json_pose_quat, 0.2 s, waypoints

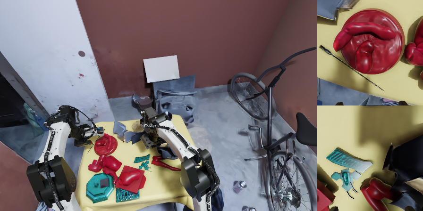R 384 -33 149, 19 19 -96, 50 -86 -7, 62. L 434 291 150, 27 -21 -94, -96 -13 -25, 51. Camera -63 -48 889, 69 -4 -72, -8 -100 -2
{"right": {"position": [0.384, -0.033, 0.149], "rotation": [0.070, -0.957, -0.255, -0.118], "gripper": 0.062}, "left": {"position": [0.434, 0.291, 0.150], "rotation": [0.013, -0.733, 0.658, -0.174], "gripper": 0.051}}

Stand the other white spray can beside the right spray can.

{"right": {"position": [0.455, -0.085, 0.177], "rotation": [0.061, -0.943, -0.161, -0.286], "gripper": 0.094}, "left": {"gripper": 0.052}}
